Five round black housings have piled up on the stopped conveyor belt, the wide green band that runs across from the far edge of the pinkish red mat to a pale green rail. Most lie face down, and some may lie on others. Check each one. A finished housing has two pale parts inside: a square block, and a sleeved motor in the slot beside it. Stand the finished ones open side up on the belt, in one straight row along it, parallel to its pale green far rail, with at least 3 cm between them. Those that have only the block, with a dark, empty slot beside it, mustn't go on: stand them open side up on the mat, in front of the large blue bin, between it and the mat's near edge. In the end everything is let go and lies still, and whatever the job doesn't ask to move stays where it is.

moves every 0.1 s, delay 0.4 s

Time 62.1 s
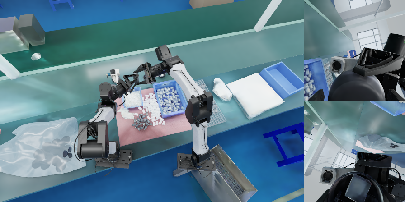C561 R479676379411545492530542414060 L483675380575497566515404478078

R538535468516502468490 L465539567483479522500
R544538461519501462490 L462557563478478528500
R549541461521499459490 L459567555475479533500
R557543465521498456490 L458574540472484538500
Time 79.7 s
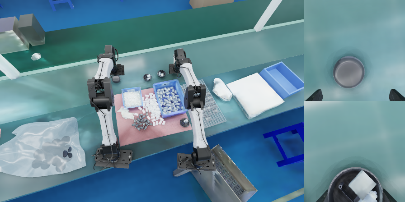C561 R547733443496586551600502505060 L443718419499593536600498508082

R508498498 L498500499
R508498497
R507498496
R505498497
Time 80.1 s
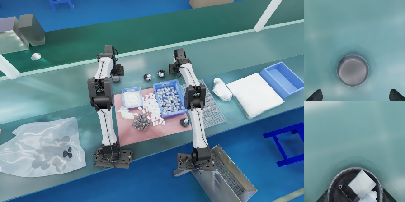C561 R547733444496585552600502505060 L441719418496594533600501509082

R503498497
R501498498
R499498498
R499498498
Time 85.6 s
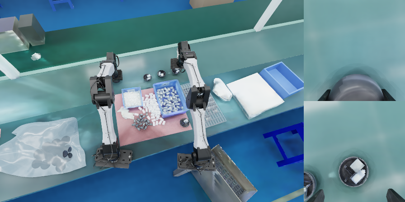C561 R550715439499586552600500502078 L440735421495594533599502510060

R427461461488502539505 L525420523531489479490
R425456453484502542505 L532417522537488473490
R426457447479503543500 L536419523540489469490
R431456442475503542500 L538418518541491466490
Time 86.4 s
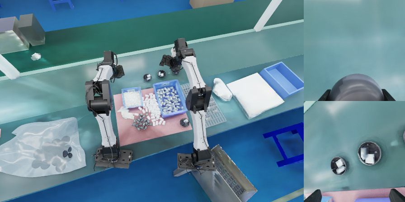C561 R524702424456582537586550490085 L448718421511582556595474520060

R453445433465498534500 L541395469541510464490
R461447439467497530500 L540401455538514466490
R467452444469497526500 L538405445537516468490
R475461453473496521500 L534413441534518473490
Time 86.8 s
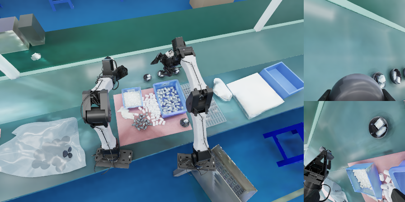C561 R507688408430569519563572470090 L458705416529556578580442513060

R480467460477496517500 L531421439531518477490
R486475469482496513500 L525431447527516482490
R489481474485496510500 L521441452524515486490
R492485478489497508500 L515450463520512490490
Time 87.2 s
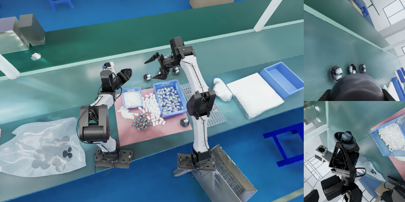C561 R497674392414552501544574449091 L469690401547522585558420488060

R493487481491497506500 L511458470517509493490
R494489484494497505500 L509463478514507495490
R494490487497497504500 L507468482512505496490
R495491489498497504500 L505472487511504497490
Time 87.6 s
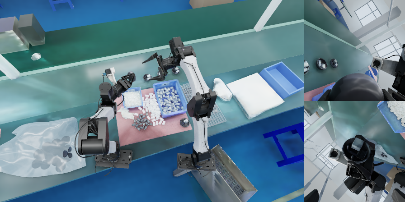C561 R494667385410542493537569438091 L476679387560498580541415467060

R495492489498497503500 L504475490510503498490
R495492489498497503500 L504475492509502499490
R495493489498497503500 L503477493508502499490
R496493491499498503500 L503478494508502499490
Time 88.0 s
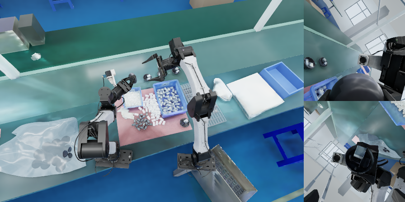C561 R493666384409540491536567435091 L478675381564491577536416460060

R498494493 L503479494508502499490
R500497497 L502480495507501499490
L502484497506501500490
R500504503 L501489499504500500490
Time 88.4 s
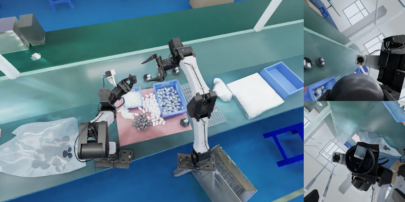C561 R493665382408538489536567434091 L478674381565489576535416458060

R500505503 L500494501
R500505503 L500497502
R500504502 L500497502
R500503502 L500498502
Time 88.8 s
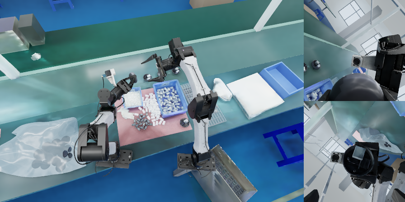C561 R492663380408536488535567435091 L479670379565485574534418453060

R500503502
R500503501
R500503501 L500502501
R500503501 L500503501
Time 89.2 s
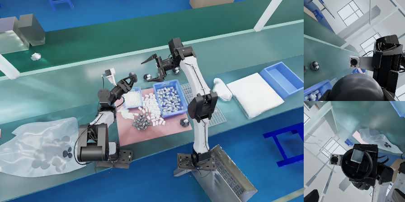C561 R492663381408536488535567435091 L479669379566484574534419452060

L500502501
L499502501
L499502501
L499502501
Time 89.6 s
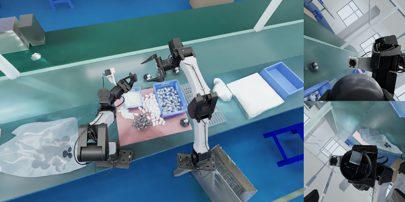C561 R492664381408536488535567435091 L479668379566483573534419451060

L499502501
R491503499 L499502501
R481504497 L499502501
R472506494 L500502501
R467499492503500500500 L500502500
R470493495506501501500 L500502500
R475492499507502501500 L500502501
R482493502506502501500 L500502500
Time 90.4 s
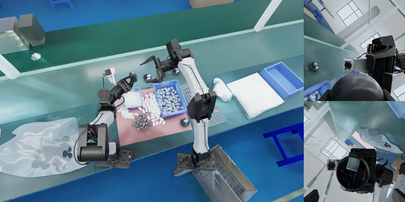C561 R489668380408537486536564432091 L479668379566483573534419451060

R487495504505503500500
R491494503505502500500
R493495502505502500500
R496493501504502501500
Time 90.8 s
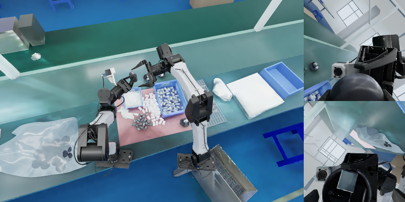C561 R479671377408537484537564432091 L479669379566483573534419452060

R498493500504501500500
R500489500504501500500
R500487499505501501500
R500487499505501501500
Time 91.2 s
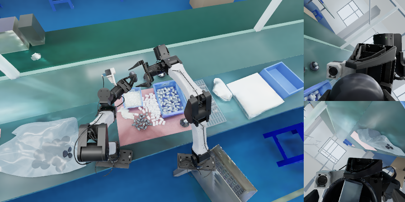C561 R476672377408537486537564433091 L479669379566484574534419452060

R500487499505501501500
R500488499504500500500
R500492499
R500497500
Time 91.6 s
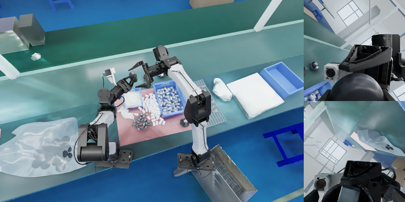C561 R476673378408537486536564432091 L479669379566484574534419452060

hold
hold
hold
hold
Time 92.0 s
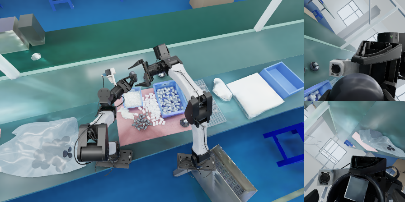C561 R476670378408537488535567434091 L479669379566484574534419452060

hold
hold
R499502501
R499502501
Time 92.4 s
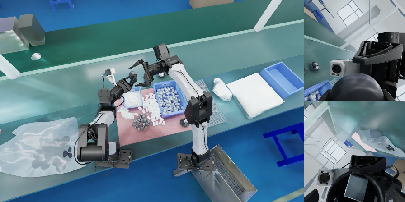C561 R476670377408537488536566434091 L479669379566484574534419452060

R500502501500500500460
R500503501500500500460
R500503501499500500477
R499502501500500501491
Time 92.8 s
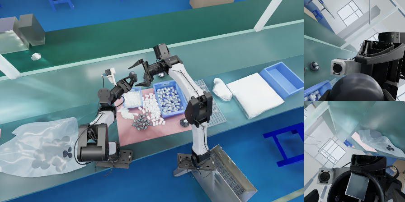C561 R476669377408537488536567435091 L479669379566484574534419452060

R499502501500500501491
R500502501500500501491
R500502501 L500501500499501500520
L500500499499501500520
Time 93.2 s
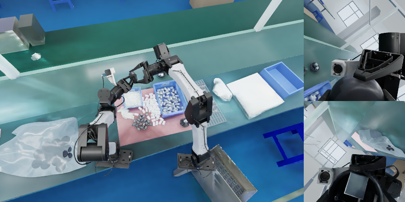C561 R476669377408538488536567435060 L479669379565483574534419452060

L500499499500501500515
hold
R511501504 L491497495
R520501509 L481497492
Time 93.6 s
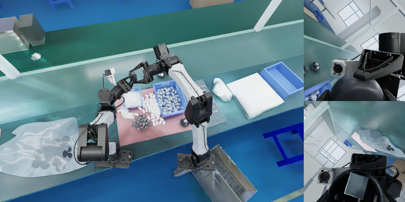C561 R476670377408537488536567435060 L479669379565484574534419452071

R525504503504500495490 L462495488501500498500
R527508498509500491490 L451491485502501497500
R524520479517499483490 L455489484504503498500
R522524463525498476490 L465491483504505500500
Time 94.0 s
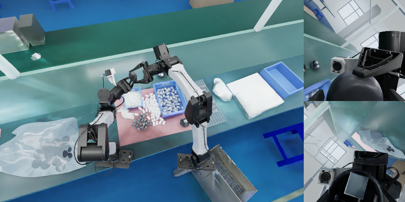C561 R476670378408537488536568436060 L478670379566485574534419453078

R526523451532495471490 L480496485502507501500
R528518451538493470490 L488496487502506502500
R536524456540491469490 L494496490502505502500
R543534462539491467490 L496496492502503501500
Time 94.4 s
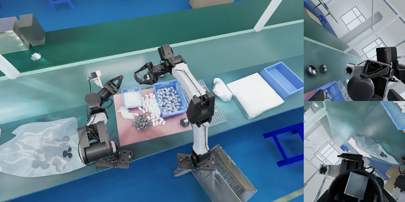C561 R483676377412546491541569440060 L461669376562483577535418455078

R549540468538490465490 L497496495
R553541470537489465490 L498496498
R558540473536488464490 L498498499
R562539475535488463490 L498498500
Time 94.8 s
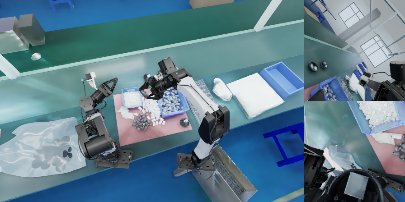C561 R492683358427568503564570467060 L456669373565484574533418453078

R563539479534487463490 L498498501
R564540482532487463490 L498498501
R558539489528489466490 L498498501
R552538494525491469490 L498499501
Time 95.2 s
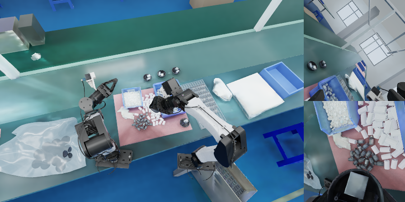C561 R508698344449584520585552497060 L456669372566483573533419452078

R538534502519494476490 L498499501
R527532505515496482490
R515528510511498489490
R507527511509499494490
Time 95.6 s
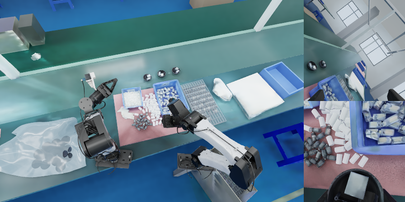C561 R526713334471588538595522521060 L456669372566483573533419451078

R503520512507500497490
R501515511506500498490
R501508511506500498490
R502505509505501498490
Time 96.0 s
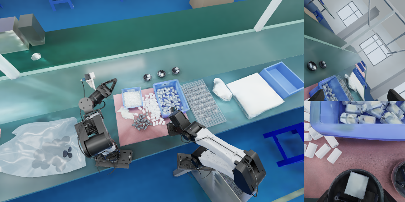C561 R535726332483588545596504528060 L456669372566483573533419452078

R503502508504501498490
R504500506503501497490
R504499505503501497490
R506500504502502497490
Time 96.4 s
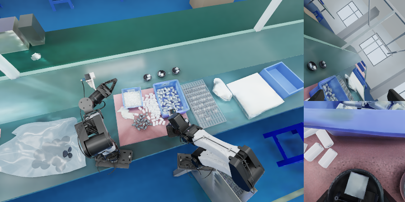C561 R534732333483586547596504529060 L456669372566483573533419452078

R506500503502502496490
R506501502502502496490
R506501502501501497490
R504501501
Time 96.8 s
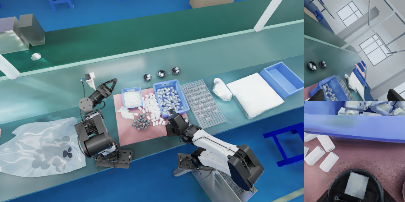C561 R534732334481585549596504529060 L456669372566483573533419452078

hold
hold
hold
hold
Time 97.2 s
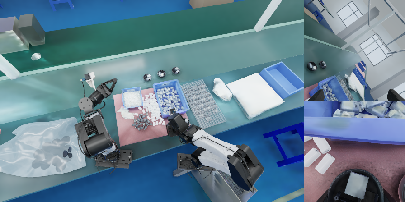C561 R535732335484585550596502528060 L456669372566483573533419451078

hold
R500499500500500500514
R499498500500500500513
R499497500500500500509
R500497500
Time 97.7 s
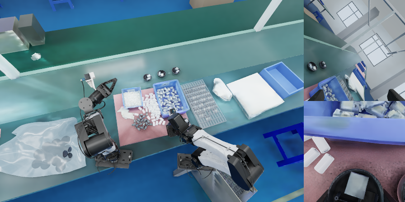C561 R535732335484585550596501529060 L456669372566483573533419451078

R500486500
R500475500
R499461501
R499453502
